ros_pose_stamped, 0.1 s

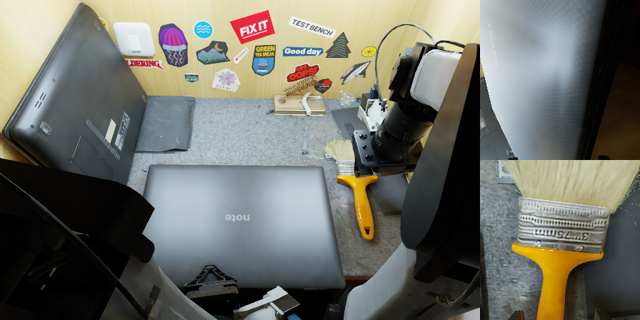R 291 -247 71, 18 -2 -98, 5 -100 3, 45. L 101 33 34, 82 11 -56, -55 -6 -83, 51. Camera -80 -2 550, 64 -1 -77, -1 -100 1
right_pose: {position: {x: 0.2911, y: -0.2472, z: 0.0715}, orientation: {x: 0.995, y: 0.029, z: 0.092, w: 0.013}}
right_gripper: {position: 0.0451}
left_pose: {position: {x: 0.1008, y: 0.0330, z: 0.0340}, orientation: {x: -0.660, y: 0.585, z: -0.306, w: 0.358}}
left_gripper: {position: 0.0506}

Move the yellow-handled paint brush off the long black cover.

right_pose: {position: {x: 0.2950, y: -0.2404, z: 0.0401}, orientation: {x: 0.997, y: -0.031, z: 0.032, w: 0.067}}
right_gripper: {position: 0.0459}
left_pose: {position: {x: 0.1009, y: 0.0330, z: 0.0341}, orientation: {x: -0.660, y: 0.585, z: -0.306, w: 0.358}}
left_gripper: {position: 0.0516}
